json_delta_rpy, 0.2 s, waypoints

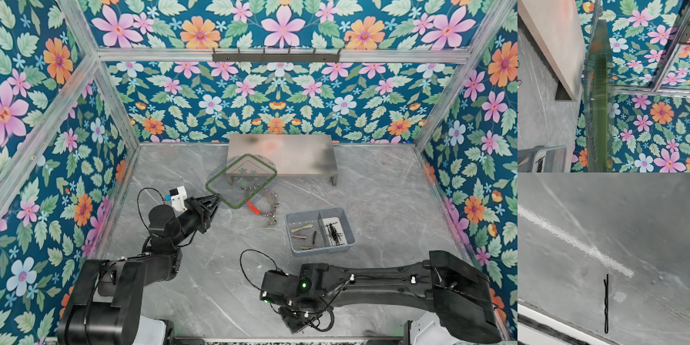R 77 -34 55, 0 -1 -100, 53 -85 0, 32. L 358 186 183, 77 -63 -10, 9 -6 99, 11. Camera -117 69 886, 63 0 -78, 0 -100 0

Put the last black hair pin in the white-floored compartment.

{"right": {"position": {"x": -2.5, "y": -0.2, "z": -42.7}, "rotation": {"roll": -0.5, "pitch": 0.3, "yaw": 0.4}, "grip": 0.36}, "left": {"position": {"x": 0.0, "y": -0.8, "z": 0.3}, "rotation": {"roll": 0.0, "pitch": 0.0, "yaw": -0.3}, "grip": 0.00}}
